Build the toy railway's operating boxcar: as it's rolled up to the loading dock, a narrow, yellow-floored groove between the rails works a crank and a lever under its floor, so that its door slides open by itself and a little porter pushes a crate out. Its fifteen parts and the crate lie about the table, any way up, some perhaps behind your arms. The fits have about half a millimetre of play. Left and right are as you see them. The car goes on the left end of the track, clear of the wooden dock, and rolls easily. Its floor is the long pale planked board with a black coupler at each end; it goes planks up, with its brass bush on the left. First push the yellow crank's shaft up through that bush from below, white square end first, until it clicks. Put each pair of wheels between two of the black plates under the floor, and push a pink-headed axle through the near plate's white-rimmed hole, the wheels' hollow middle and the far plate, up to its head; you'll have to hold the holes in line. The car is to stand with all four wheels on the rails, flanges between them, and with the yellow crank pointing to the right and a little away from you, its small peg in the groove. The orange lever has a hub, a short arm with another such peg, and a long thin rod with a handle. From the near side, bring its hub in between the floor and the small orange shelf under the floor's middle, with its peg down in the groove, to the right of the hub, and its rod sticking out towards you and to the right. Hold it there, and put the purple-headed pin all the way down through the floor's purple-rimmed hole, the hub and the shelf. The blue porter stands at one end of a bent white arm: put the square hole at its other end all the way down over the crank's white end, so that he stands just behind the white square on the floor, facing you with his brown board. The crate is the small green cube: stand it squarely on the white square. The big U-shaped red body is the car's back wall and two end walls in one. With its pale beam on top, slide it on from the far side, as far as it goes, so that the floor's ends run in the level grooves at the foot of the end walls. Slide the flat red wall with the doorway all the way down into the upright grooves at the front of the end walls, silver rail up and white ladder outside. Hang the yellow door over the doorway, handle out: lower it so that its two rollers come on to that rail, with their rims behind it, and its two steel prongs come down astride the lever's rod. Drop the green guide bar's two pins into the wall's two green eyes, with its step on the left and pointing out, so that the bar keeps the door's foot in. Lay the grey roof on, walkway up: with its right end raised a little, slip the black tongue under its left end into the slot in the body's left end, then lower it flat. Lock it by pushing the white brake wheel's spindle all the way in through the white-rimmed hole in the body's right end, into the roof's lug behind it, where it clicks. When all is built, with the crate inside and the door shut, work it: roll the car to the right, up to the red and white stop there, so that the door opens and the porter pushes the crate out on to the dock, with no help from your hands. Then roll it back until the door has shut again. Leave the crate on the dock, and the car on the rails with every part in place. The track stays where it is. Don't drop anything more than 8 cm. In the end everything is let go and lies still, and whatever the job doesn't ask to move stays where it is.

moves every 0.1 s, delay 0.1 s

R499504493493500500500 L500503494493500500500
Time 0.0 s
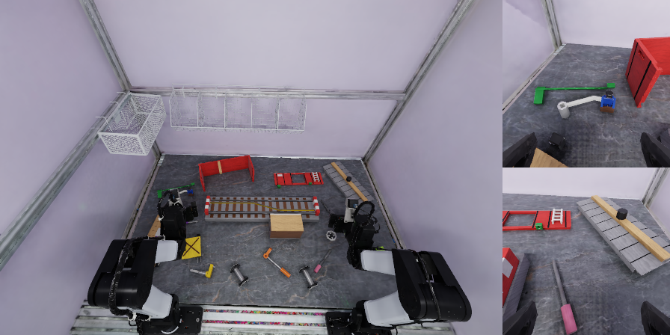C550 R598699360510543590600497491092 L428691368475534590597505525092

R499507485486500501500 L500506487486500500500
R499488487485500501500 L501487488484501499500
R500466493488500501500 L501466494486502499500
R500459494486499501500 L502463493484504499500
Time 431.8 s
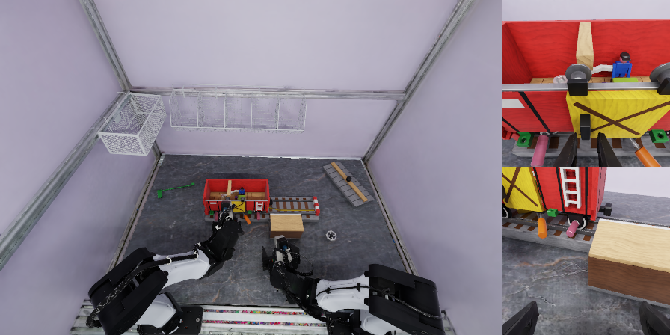C550 R523697324477537590597503524090 L482686353500535594600501500018

L499496503
L500495503
L500495502
L501496502
L501495502
L501495502
L501496502
L501496502
L501496502
L500497501
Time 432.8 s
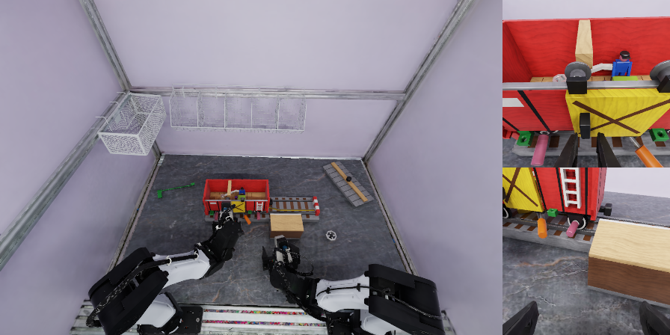C550 R523697324477537590597503524090 L482686353500535594600501499017

L500498501
L500498501
L500498501
hold
hold
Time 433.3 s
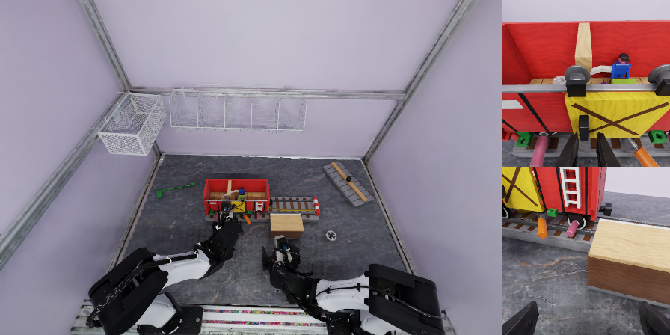C550 R523697324477537590597503524090 L482686353500535594600500499017

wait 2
L499500496
L498500492499500501500
L498500488
L497502485
L496507481497499503500
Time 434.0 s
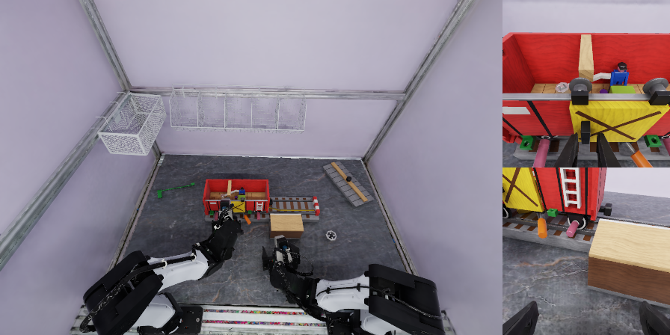C550 R523697324477537590597503524090 L482682353501532595600498500017

L494512478495498505500
L493513475495498505500
L493512474495498504500
L493512472495498504500
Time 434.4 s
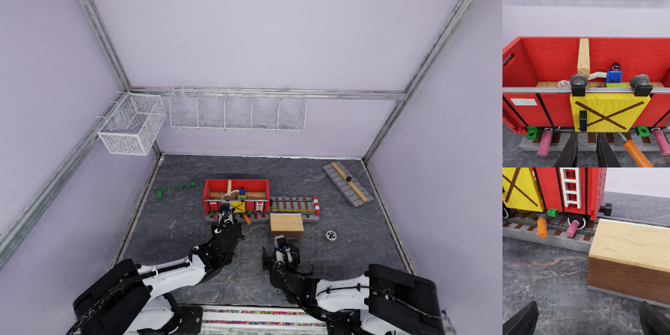C550 R523697324477537590597503524090 L482680348501532595600498500017

L492513471494497505500
L493516479497495500491
L493519487501492494491
L482533499500489496494
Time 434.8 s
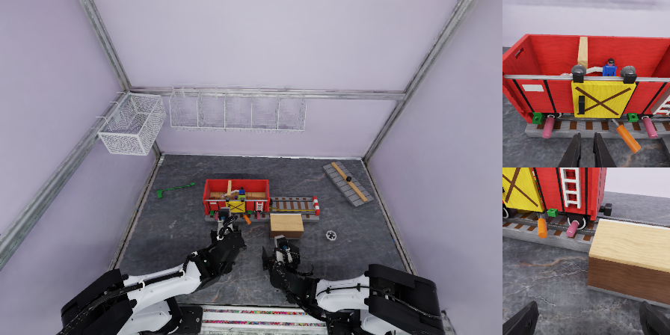C550 R523697324477537590597503524090 L483679342500532595600496501009

L475543507499487499500
L470544509498487501495
L467539509498488502500
L471531504499490501500
